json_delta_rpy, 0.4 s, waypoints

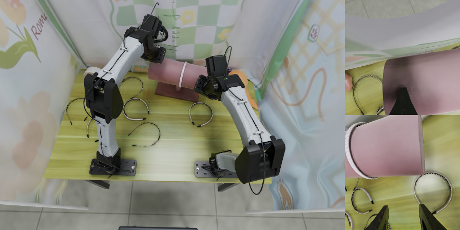R 302 -146 201, 52 19 -83, -23 -91 -35, 41. L 457 51 214, 47 -17 -87, -35 -94 0, 0. Camera -185 -21 885, 46 0 -89, 2 -100 2

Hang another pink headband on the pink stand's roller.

{"right": {"position": {"x": -28.9, "y": -32.0, "z": -52.1}, "rotation": {"roll": -5.7, "pitch": 2.0, "yaw": -1.1}, "grip": 0.46}, "left": {"position": {"x": -8.3, "y": -0.3, "z": -28.7}, "rotation": {"roll": 1.7, "pitch": 4.6, "yaw": -0.6}}}
